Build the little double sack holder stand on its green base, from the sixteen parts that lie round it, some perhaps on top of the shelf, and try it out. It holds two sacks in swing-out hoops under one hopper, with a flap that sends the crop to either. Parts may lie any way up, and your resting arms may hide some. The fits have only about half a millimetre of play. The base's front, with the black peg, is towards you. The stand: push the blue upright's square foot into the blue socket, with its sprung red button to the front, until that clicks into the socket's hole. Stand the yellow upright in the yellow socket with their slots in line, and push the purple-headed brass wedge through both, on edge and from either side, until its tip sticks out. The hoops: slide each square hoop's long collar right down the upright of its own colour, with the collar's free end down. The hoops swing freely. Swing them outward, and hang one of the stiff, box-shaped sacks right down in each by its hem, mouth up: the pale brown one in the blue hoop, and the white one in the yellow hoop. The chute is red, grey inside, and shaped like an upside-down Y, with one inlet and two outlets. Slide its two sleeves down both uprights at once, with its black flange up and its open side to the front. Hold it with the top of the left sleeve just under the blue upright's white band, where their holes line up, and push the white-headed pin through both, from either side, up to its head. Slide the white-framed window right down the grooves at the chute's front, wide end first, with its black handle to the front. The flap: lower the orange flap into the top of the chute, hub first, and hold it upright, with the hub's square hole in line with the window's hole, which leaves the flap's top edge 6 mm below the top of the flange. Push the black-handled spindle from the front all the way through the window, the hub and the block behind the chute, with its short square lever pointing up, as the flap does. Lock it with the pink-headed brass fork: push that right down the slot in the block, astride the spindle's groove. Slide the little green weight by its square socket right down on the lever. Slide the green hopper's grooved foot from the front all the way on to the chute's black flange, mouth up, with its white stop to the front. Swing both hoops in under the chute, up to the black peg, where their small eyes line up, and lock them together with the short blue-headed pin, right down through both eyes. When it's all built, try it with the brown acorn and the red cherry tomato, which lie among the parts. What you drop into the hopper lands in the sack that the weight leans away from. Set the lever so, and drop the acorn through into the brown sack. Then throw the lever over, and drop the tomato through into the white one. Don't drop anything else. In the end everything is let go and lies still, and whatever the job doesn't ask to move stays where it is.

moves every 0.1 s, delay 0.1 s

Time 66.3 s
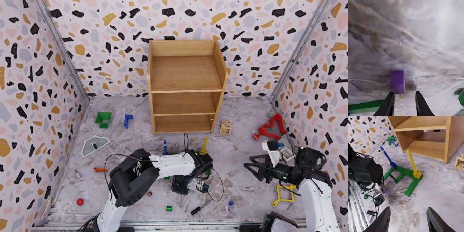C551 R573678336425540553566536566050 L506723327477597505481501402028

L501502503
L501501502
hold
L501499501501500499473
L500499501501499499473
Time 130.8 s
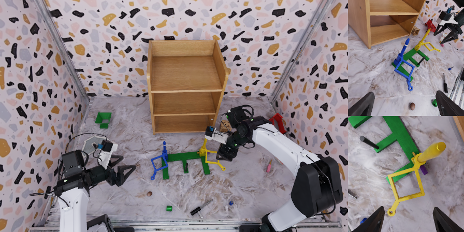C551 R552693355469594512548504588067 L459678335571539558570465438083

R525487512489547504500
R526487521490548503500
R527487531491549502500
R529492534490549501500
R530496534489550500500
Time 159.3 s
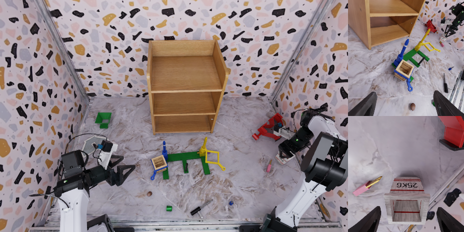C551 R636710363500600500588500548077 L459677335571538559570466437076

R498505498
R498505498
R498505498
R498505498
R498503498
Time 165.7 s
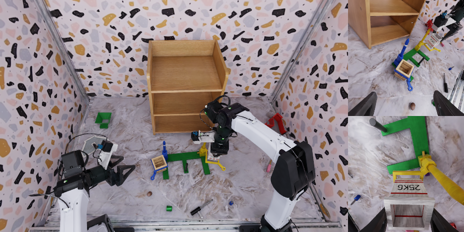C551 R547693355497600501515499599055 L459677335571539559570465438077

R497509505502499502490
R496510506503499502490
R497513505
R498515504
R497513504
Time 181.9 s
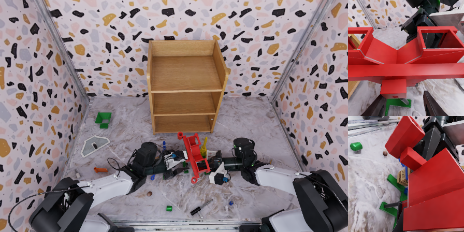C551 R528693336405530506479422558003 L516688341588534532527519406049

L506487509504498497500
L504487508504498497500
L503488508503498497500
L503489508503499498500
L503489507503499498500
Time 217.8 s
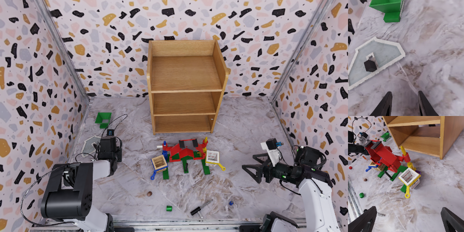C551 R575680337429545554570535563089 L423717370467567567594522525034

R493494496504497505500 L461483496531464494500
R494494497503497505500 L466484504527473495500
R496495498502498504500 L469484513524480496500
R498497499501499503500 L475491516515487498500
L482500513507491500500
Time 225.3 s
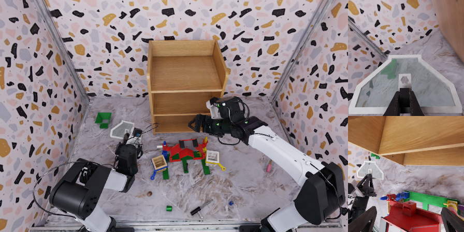C551 R523669372442566547580558517089 L451692376477516596584553511012

R427464512502521521500 L550440473520519526490
R427466507502518522500 L543442472521517522490
R434472506503512519500 L530453479518512514490
R439476507505508516500 L520463485514508508490
R458482509504505511500 L511472492511505504490
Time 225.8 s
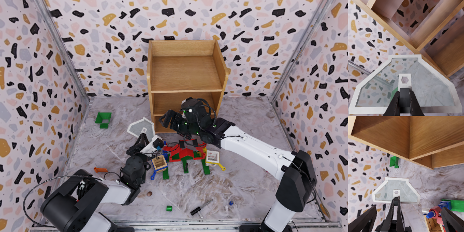C551 R494664371438557554570572504089 L471679367501498600567574501012

R472485511504503507500 L505476494509503501490
R486485510504503505500 L502477495508502499490
R492483509505503504500 L502478495508502498490
R495485508504503504500 L502479495508502498490
R495485508504503504500 L501479496507502497490
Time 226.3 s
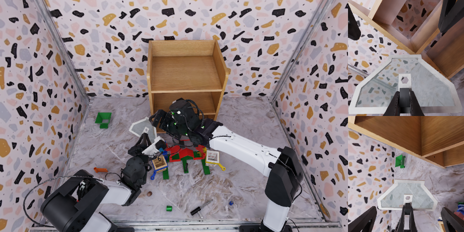C551 R486664372437555554567575502089 L472677367502496600564577501012

R495485508505502504500 L501481496507502497490
R495485507505502503500 L501487497505502498490
R496487507504502503500 L501495499
R497491505503501502500 L502500500
R498495502 L502502500
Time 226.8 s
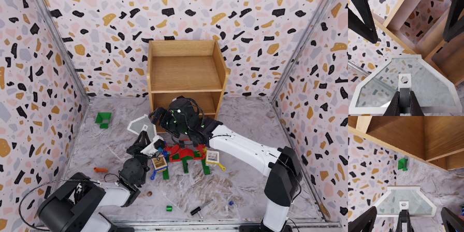C551 R485661373436552557565576503089 L472672366502489599566575507012

L502502500
L501502500
L500502501
hold
hold
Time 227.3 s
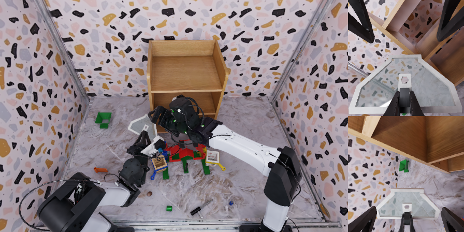C551 R485660374436551558564576504089 L472672365504489599566575506012

L501502500
hold
hold
L499502501
L499502501
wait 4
R497503502
R495505504501501500500
R490508509
R486509512502501501500
R485508515
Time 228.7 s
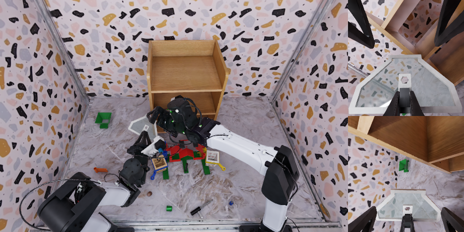C551 R483662375436551557565576504089 L472672366504489599565575505012

R487506515
R489505512
R492504510501501500500
R496502507
R498501504
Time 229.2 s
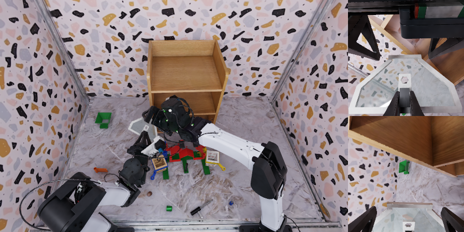C551 R478665379436551558564577504089 L472672366504490599565576505012

R501501502
R502502502
R502502502
R502502502
R501502501
R501501501
R501502501500500499463
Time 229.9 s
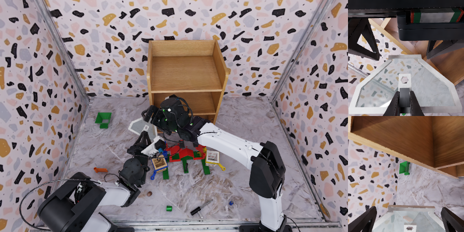C551 R477665380436550558564577504089 L472672366504490599565576505012

R500501500500500500463
R500501500500500500479
hold
hold
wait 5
R500501500500500500533
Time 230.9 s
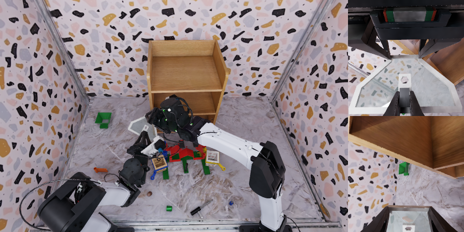C551 R478665380437550559564576504053 L472672366504490599566575505012

R500501500500500500533
R500501500499500500519
hold
hold
hold
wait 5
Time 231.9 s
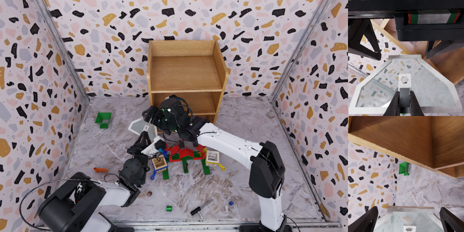C551 R477666380437550559564576504085 L472672366504490599565576505012

R504497497
R507495494499500499500
R512491489
R516487486
R519482483
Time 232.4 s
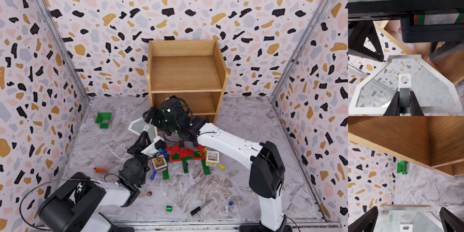C551 R478667379438553558566575502085 L472672366504490599565576505012

R521477481
R517476484502500502500
R514478487503500503500
R509484491502500502500
R507489493
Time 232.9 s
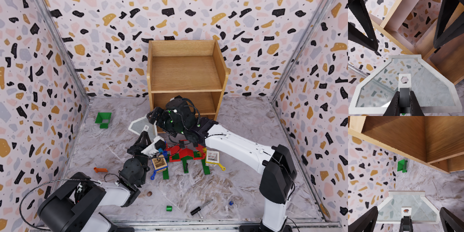C551 R483663375437553558566575503085 L472672366504490599565576505012

R505489495
R505489495
R505489495
R504490495
R503492497
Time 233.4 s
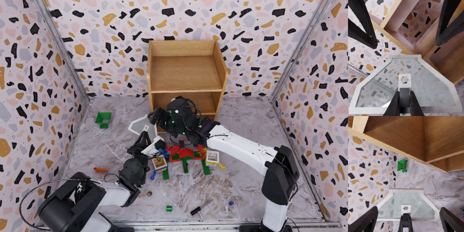C551 R484662374437552558565576503086 L472672366504490599565576505012

R501496498
hold
R499503500
R499502501
hold
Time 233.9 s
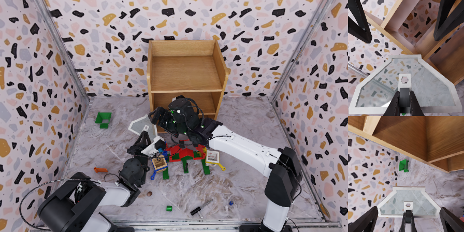C551 R485660373437551558565576504086 L472672366504490599565575505012

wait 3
R507500501502497497500 L497504505495500494490
R514499502505493493500 L494509511491501489490
R534501498508487487500 L484516517486500482490
R552499494510482481500 L474524520483500477490
R568500489511479479500 L469542521478500473490
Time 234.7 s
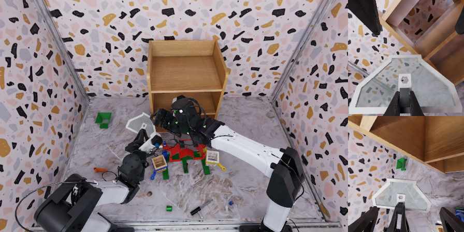C551 R489661373437554556570571511086 L468673369501495600573568503012

R573500485512476478500 L469558521473500470490
R574509481509476480500 L470569516470499466490
R573516479507476482500 L470576512469497463490
R572522477504477486500 L470575504470495462490
R571524474503477489500 L469571499472492462490
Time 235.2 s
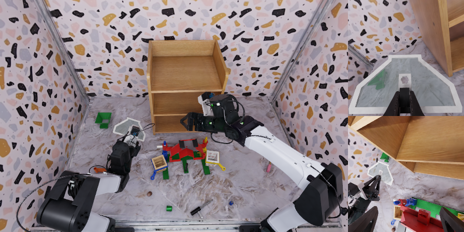C551 R521661371439561551579551533086 L451692377495524597593537495012

R568523468503477493500 L473559495479492468490
R565522462504477496500 L477550492485493474490
R559520452507476501500 L487540494491496482490
R554518445510475505500 L494531496496498488490
R546514440515477509500 L500524495497500493490
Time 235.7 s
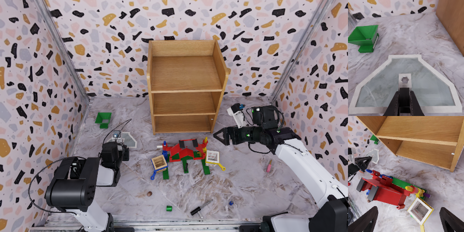C551 R553670361437563545576542549086 L438713377495546588600506503012

R538510438519479512500 L501521492496500496490
R527507442522485513500 L500513493497500497490
R520505448523490513500 L499509493497500498490
R511506461516495510500 L499508493497500498490
R506507472508499508500 L499507493497500498490
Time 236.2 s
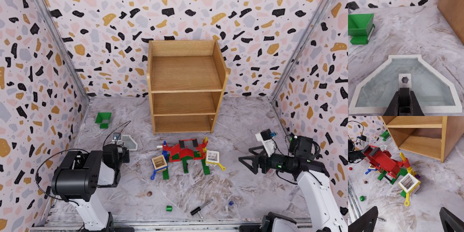C551 R573677342429547552569535563086 L439717377496549587600503503012

R499503483503498507500 L500507493497500498490
R495500489500497506500 L500507493497500498490
R494497492499497506500 L500507493
R494497493498498506500 L500506495
R494497494498498507500 L500504497
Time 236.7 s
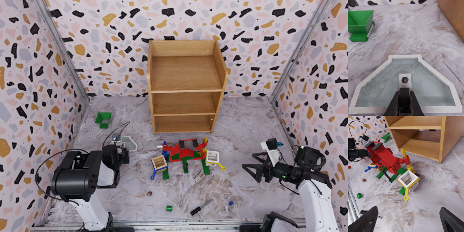C551 R575679338429543555569531566086 L438718376497550587600501503012

R494497494498498507500 L500503498
R495498495498498506500 L500502498
R497500496498499504500 L500502499
R498501498
hold
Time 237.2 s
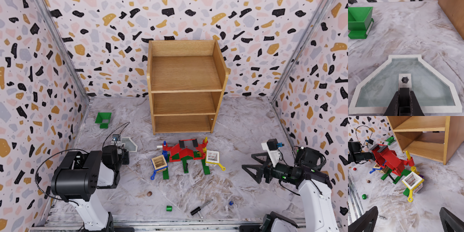C551 R573678337426540554566534566086 L438719375497551586600501503012

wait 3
L500499501502500501490
L500498502
L500500502
L500501502503500500490
L500503502
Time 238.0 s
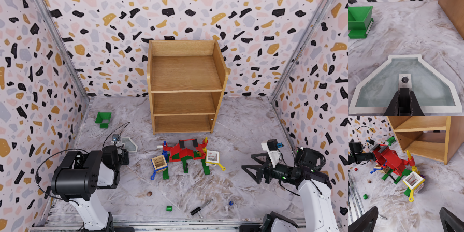C551 R573678337425539553566535566086 L438720375497551586600501503012

L500504502503500500490
L500503501502500500490
L500503500501500500490
L500502500
hold
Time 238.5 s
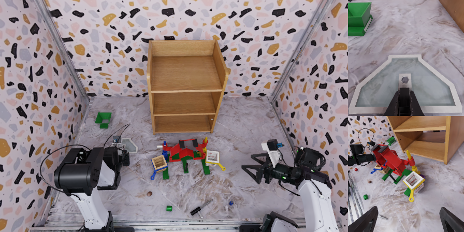C551 R573678337425539553566536566086 L438722375497550586600501503012

hold
hold
hold
L500501499500500500523
L500501499500500500523
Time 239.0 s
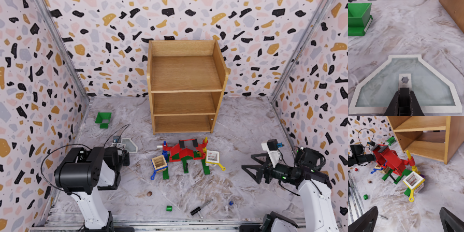C551 R573678337425539553566536566086 L438722375497550587600501503014

L500501499499500500519
L500502499
L500503498
L500503499
L500503499
L500503499
L500502499
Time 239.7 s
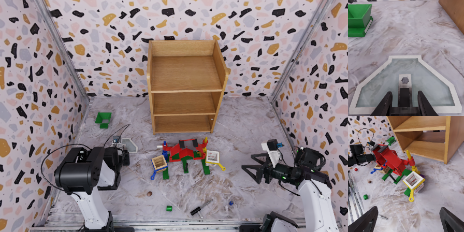C551 R573678337425539553566536566086 L438722375497550587600501503034

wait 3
L499501495
L498501491498499500500
L499497484498500501500
L500494477
L501492475497502501500
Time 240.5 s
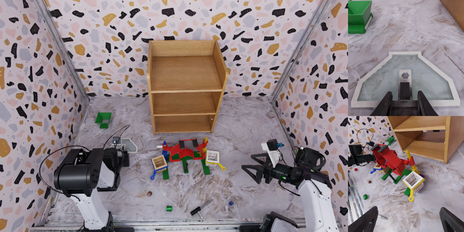C551 R573678337425540553566536566086 L438722373497551586600501503034

L502491477497503500500
L503486484497506500500
L505484489495509499500
L506480489493512498500
L507477489491515497500
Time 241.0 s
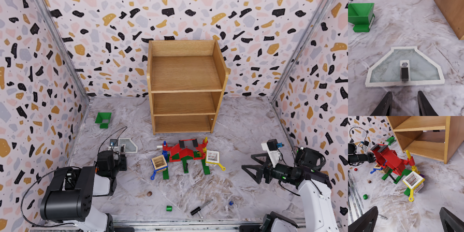C551 R573678337425540553566536566086 L438716366501554584600499499034

L506474487489514496500
L506475483486513496500
L505490481476509497500
L504504480468506499500
L505515481460503499500
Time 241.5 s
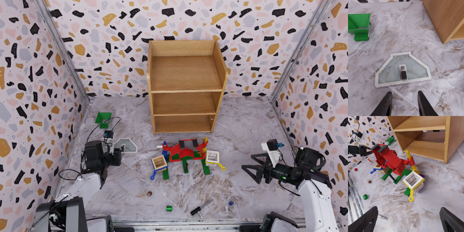C551 R573678337425540553566536566086 L437703364512562577599495489034

L505520479455501499500
L504519474452501501500
L505514469451502503500
L503507466452503506500
L503502465452503507500
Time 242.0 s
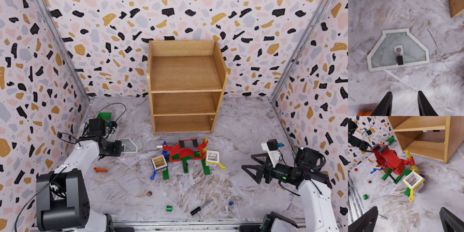C551 R573678337425540553566536566086 L438705364514592538599489491034

L500497476456500509500
L497494487460497511500
L495497504469494512500
L494501516476492513500
L495513521485493510500
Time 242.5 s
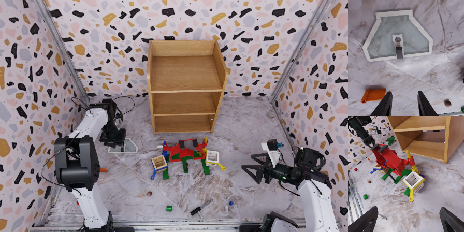C551 R573678337425540553566536566086 L439704369506600498600494496034

L497522525492495508500
L499523512494497505500
L500519504494499504500
L500510498496500503500
L500504499497501503500
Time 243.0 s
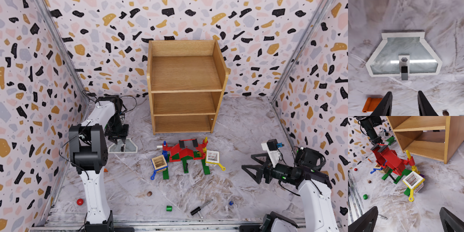C551 R573678337425540553566536566086 L438711376501599489600499502034

L500502499498501502500
L500502499498501502500
L500503498498501502500
L501503498498501502500
L500502498498501502500
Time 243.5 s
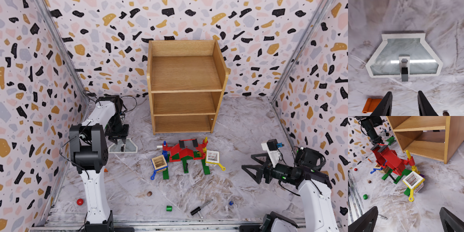C551 R573678337425540553566536566086 L438711377501599489600500502034

L500502498
L499500498
L499500498
L500499498
hold
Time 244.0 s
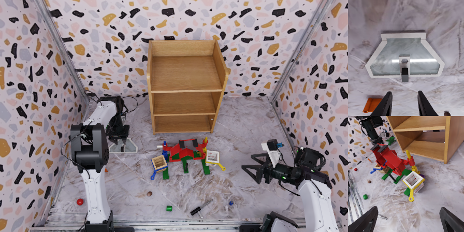C551 R573678337425540553566536566086 L438712376499599487600501501034

hold
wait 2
L499505502502499500500
L498509505504499500500
L498517504504499500500
L498522502503499500500
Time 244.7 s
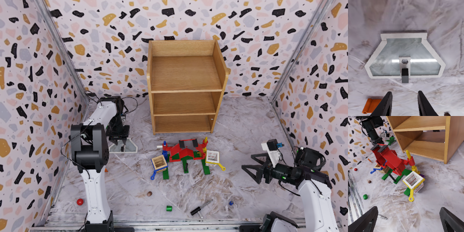C551 R573678337425540553566536566086 L438713376499599487600501501034

L499523502503500500500
L499522503504500500500
L499520500502500500500
L499518496499500500500
L498512497
